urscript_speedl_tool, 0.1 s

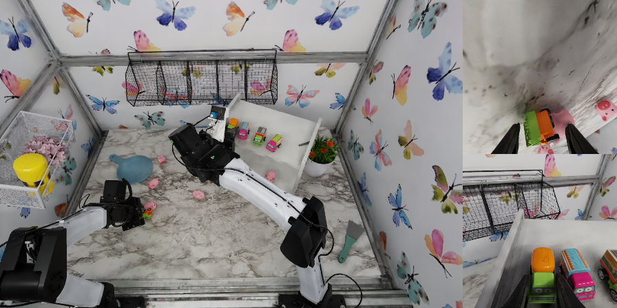R -6 537 533, 43 20 88, 90 -5 -43, 25. L -334 864 422, 18 89 42, -32 -36 88, 46. Camera 893, 0 77 63, 100 0 0

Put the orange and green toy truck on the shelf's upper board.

speedl(in_tool([0.000, 0.000, 0.000, 0.00, 0.00, 0.00]), a=5) # right
rq_move(191) # right
speedl(in_tool([0.000, 0.000, 0.000, 0.00, 0.00, 0.00]), a=5) # left
rq_move(124) # left
